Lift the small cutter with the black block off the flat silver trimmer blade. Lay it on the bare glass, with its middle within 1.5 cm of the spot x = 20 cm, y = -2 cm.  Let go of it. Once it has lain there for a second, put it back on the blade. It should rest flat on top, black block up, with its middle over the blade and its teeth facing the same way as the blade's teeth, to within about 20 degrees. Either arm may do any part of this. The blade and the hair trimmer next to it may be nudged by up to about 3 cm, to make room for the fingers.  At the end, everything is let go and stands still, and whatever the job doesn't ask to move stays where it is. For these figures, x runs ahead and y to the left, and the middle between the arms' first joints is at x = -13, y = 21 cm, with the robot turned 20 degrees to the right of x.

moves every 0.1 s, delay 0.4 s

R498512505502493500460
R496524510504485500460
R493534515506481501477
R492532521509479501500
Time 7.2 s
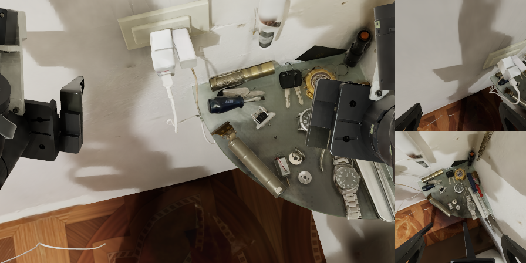C570 R543628303510588546599497484093 L455629316510556582599503486094

R489527526511480502500
R488526528512479502500
R487526529512479502500
R488526528513480502500
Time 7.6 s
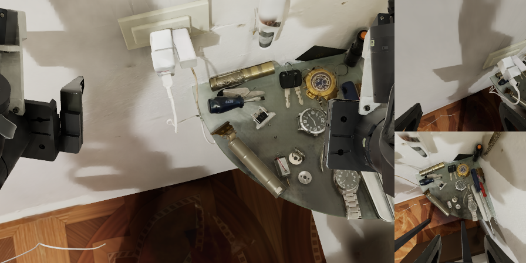C570 R543639303505589545600497494053 L455629316510556582599503486094

R487525528513480502500
R486526529513480502500
R486525529512480502500
R485528530511480502500
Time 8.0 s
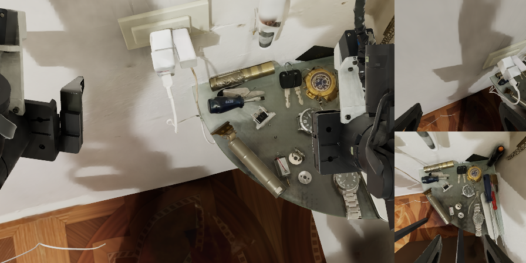C570 R541653309495588548599499512052 L455629316510556582599503486094

R485530530511480502500
R485529529511480502500
R484529529511480502500
R483528529511480502500
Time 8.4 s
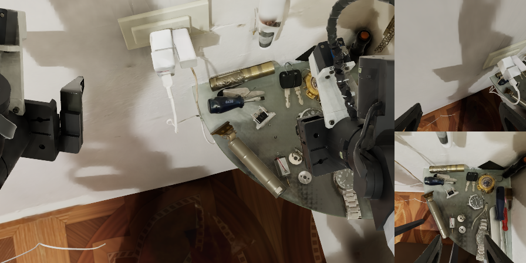C570 R538664314485584552596499528052 L455629316510556582599503486094

R483526528511480502500
R487515521510485502500
R487511519510486502500
R487509517509486502500
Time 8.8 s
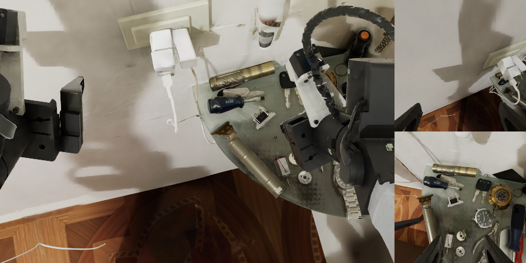C570 R535677321475582552590499544052 L455629316510556582599503486094

R487513515507486502500
R488514512506487502500
R490508510506489502500
R491504509505491502500
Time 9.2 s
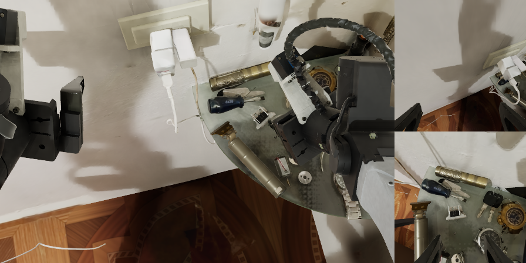C570 R531685327467578553583496556052 L455629316510556582599503486094

R492504508504493502500
R492504507503494502500
R492503508503495503500
R492503508503496503500
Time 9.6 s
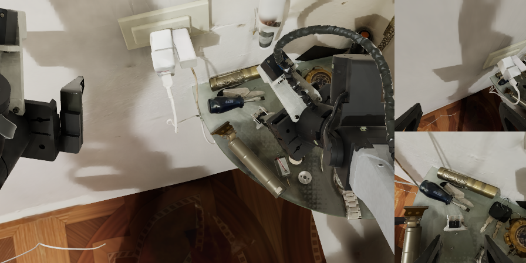C570 R529690330462576552577494564052 L455629316510556582599503486094

R492502508502496502500
R493500507502496502500
R494497506502497502500
R495494506503497502500
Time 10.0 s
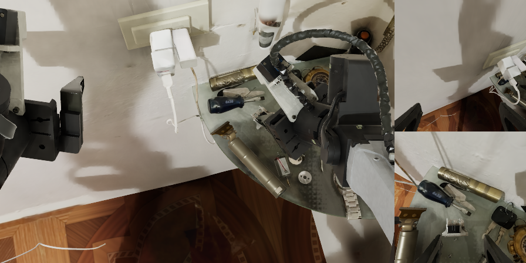C570 R528692331460576552574494567052 L455629316510556582599503486094

R495493506503497502500
R495494506503497502500
R495494505502497502500
R496495505502498502500
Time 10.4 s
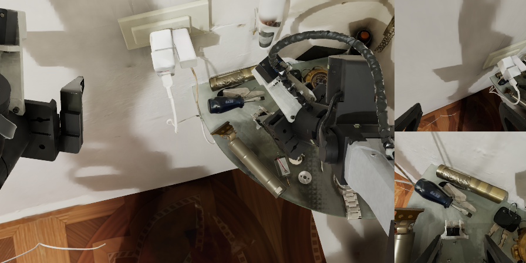C570 R528694332460576551574494567052 L455629316510556582599503486094

R497497503
hold
hold
hold
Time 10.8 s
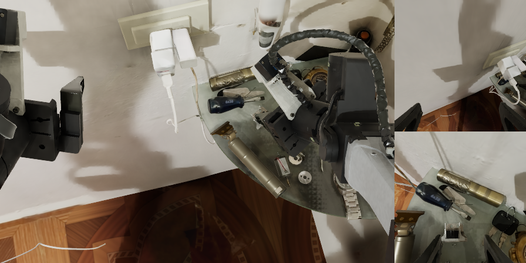C570 R527693333458575552573494568052 L455629316510556582599503486094

hold
hold
R498504498499500500500
R496507496498500500500
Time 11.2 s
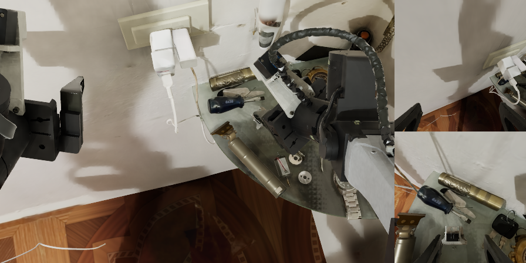C570 R527692333457574552573494569052 L455629316510556582599503486094

R496511495496500500500
R497514494495500500500
R499515494495501500500
R499514494495501500500
R499512494496501500500
R499510495496501500500
R499510495496501500500
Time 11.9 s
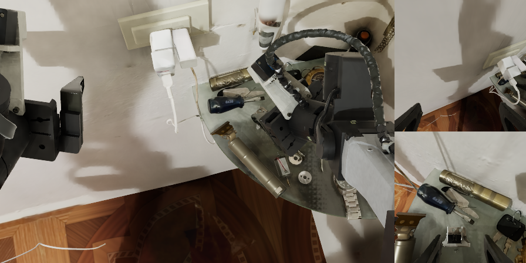C570 R526695333456575550572496569052 L455629316510556582599503486094

R499511494496501499500
R499509494497501499500
R499507495
R500505496
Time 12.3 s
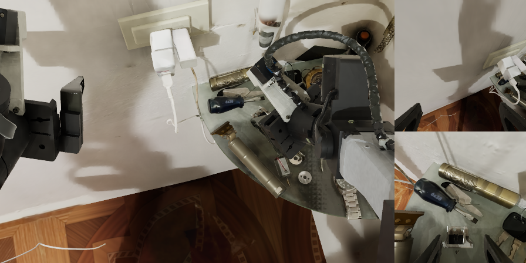C570 R526697332456576548572498569052 L455629316510556582599503486094

R501506495
R501506495497501500500
R501506495497501500500
R501506495
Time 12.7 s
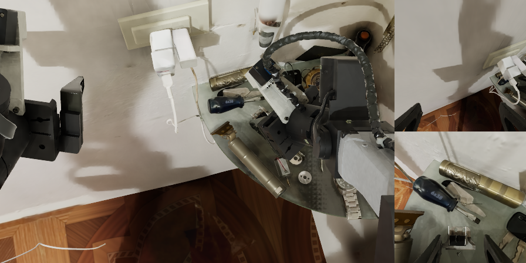C570 R526699332456577547572498570052 L455629316510556582599503486094

R501505495
R501504496
R501504496
R500503496
R501503497
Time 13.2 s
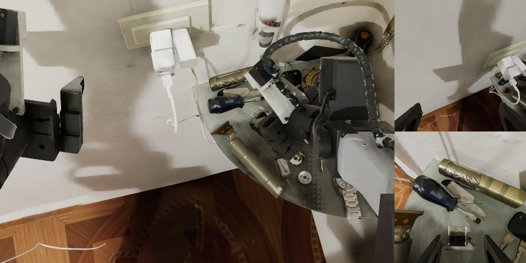C570 R526699332456577547572499570052 L455629316510556582599503486094

R501502497
hold
hold
hold
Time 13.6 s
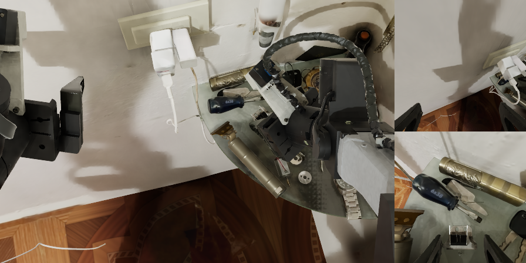C570 R526700331456577546572500569052 L455629316510556582599503486094

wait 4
R500501499499500499484
R500501499499500499484
R500501498499500500491
R499501498
hold
hold
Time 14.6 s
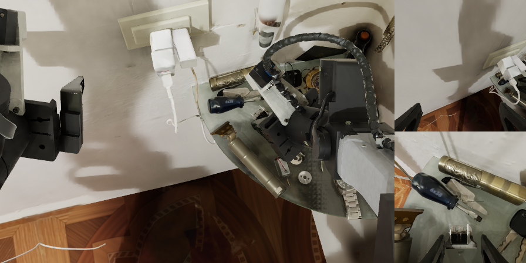C570 R526700331457577546572499569041 L455629316510556582599503486094

R494499498500499500500
R490498498500497500500
R490498498
R489498497501497500500
R489498498501497500500
R489498498501497500500
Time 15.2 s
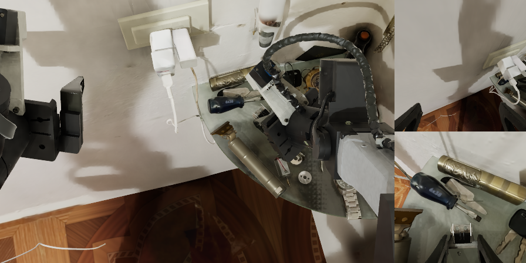C570 R526700331457577546572499569037 L455629316510556582599503486094

R488499497500497500500
R489499497500497500500
R489499497501497500500
R491499498
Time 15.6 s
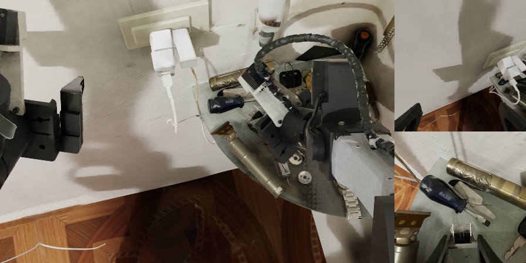C570 R523700330456578545570499571037 L455629316510556582599503486094

R494499499
R497499500
R497499500
R497499500
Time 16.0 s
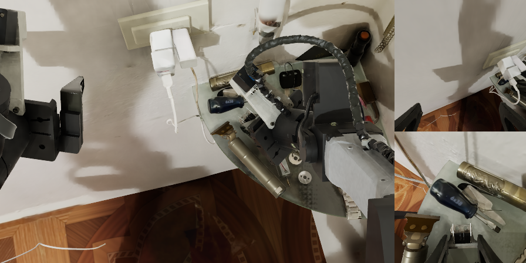C570 R520700330455578543568499573037 L455629316510556582599503486094

R498499500
R498499500
hold
hold
hold
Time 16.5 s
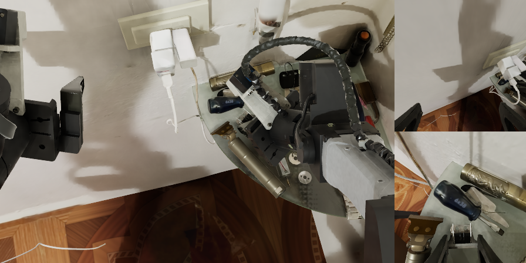C570 R519700329455578543568499573037 L455629316510556582599503486094

hold
hold
R502499501
R504499502500501500500
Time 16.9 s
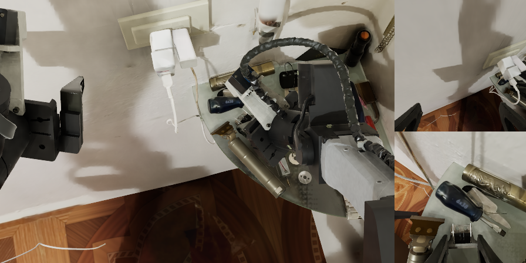C570 R519700329454578543568499573037 L455629316510556582599503486094

R504499502
R504499502
R504499502
R504499502
R504499502
R502499501
hold
R501499501
R501499501
hold
R501499501
R501499502
R501499502
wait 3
R500499502501500500505
R500499502501500500505
R500499502
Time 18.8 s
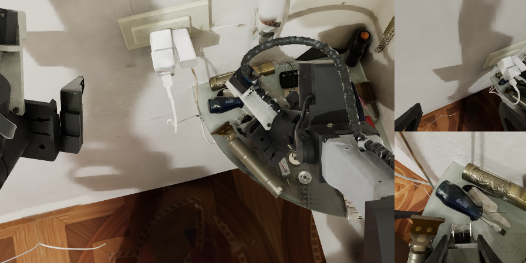C570 R519700329454578543568500573037 L455629316510556582599503486094

R500499502
R501499502
R501499502
R500493504503500500500
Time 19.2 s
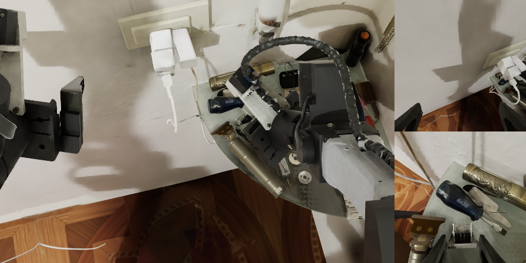C570 R519700329454578542568500573041 L455629316510556582599503486094

R500486505505500500500
R498485506505500500500
R495484507505500501500
R493484507504499501500
R493486506504499501500
R495486507504499501500
R495488505504499501500
R495488505504499501500
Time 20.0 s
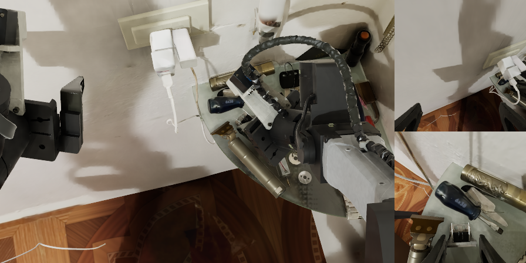C570 R519699329455578543568499573041 L455629316510556582599503486094

R495488505504499501500
R495488505504499501500
R496491504503500501500
R496495502
R497499501
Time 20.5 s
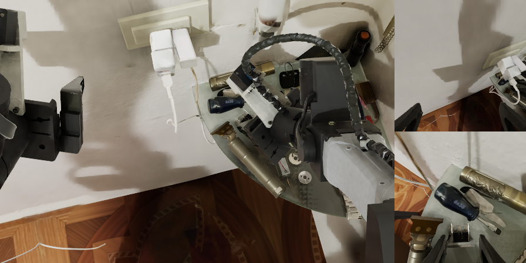C570 R519698330455578544568499573041 L455629316510556582599503486094

hold
hold
hold
hold
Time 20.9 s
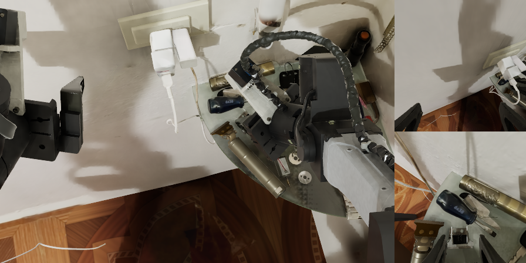C570 R519696331454576546568497573041 L455629316510556582599503486094

hold
hold
hold
R501505498498499500488
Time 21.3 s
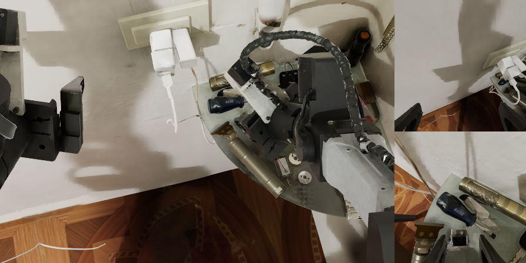C570 R518695331454576546568497573041 L455629316510556582599503486094

R501508497497499500488
R501510497497499500494
R501511497496499500500
R501514496496500499500
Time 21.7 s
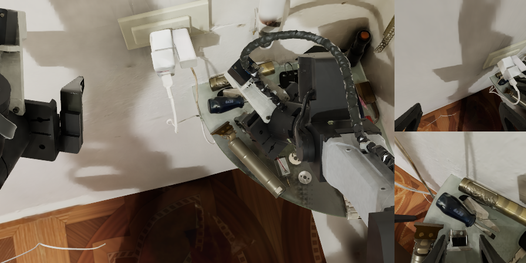C570 R518695331454576547568497573039 L455629316510556582599503486094

R501515495495499499500
R501514496496499500500
R501512496496499500500
R501510497497499500500
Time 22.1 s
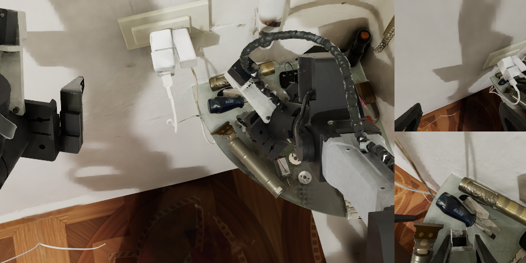C570 R518696331454576546568497573030 L455629316510556582599503486094

R501509497
R501509497
R501509497
R501507497
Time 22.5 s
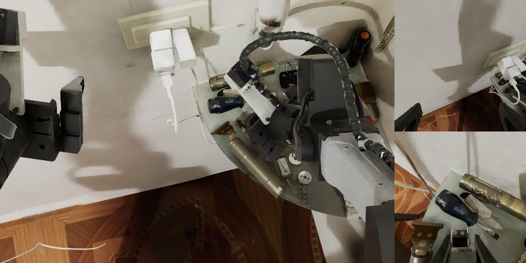C570 R518697331454577545568498573030 L455629316510556582599503486094

R500504498
R500503498
R500503498
R500503498
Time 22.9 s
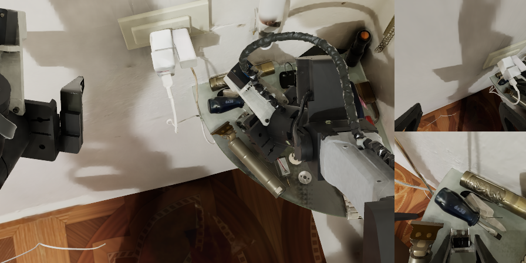C570 R518698331454577544568499573030 L455629316510556582599503486094

R500503498
R500502498
R501502498
R501503498
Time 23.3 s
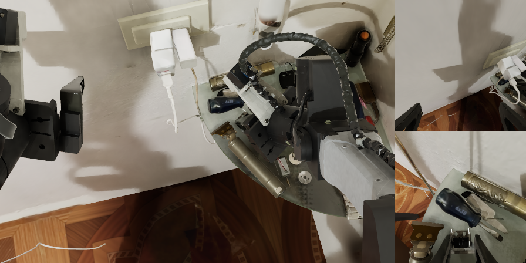C570 R518698331453577544568499574030 L455629316510556582599503486094

R501503498
R501502498
R501502498498501499495
R501502498498501499495
R501503498498501499492
R502503498499501499492
R502502498499501499492
R502502498499501499492
